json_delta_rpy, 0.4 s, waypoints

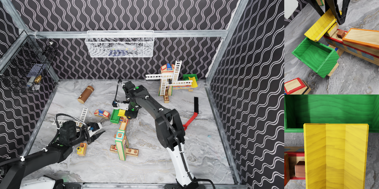R 391 -22 90, 5 27 -96, 98 -18 0, 43. L 293 129 111, 59 -69 -41, -80 -47 -37, 46. Camera -101 -108 914, 62 1 -79, 1 -100 -1

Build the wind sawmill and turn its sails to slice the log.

{"right": {"position": {"x": -2.7, "y": -2.9, "z": -9.9}, "rotation": {"roll": -0.9, "pitch": 1.0, "yaw": 0.0}, "grip": 0.00}}
